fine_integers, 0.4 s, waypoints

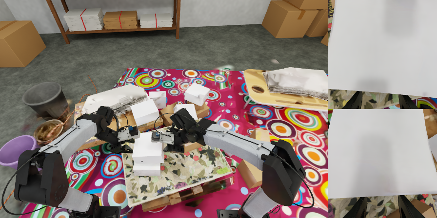R 258 17 367, 16 57 -80, 98 3 22, 44. L 256 173 354, 4 -64 -77, -100 -9 2, 51. Camera -128 1 1026, 68 3 -73, 3 -100 -2
25777,1692,36709,-18386,-20347,-8093,4395,25592,17298,35424,19059,-17331,6643,5134

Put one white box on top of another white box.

24863,3465,35358,-18179,-20331,-7998,4480,23967,17583,35701,17969,-17213,7432,5006
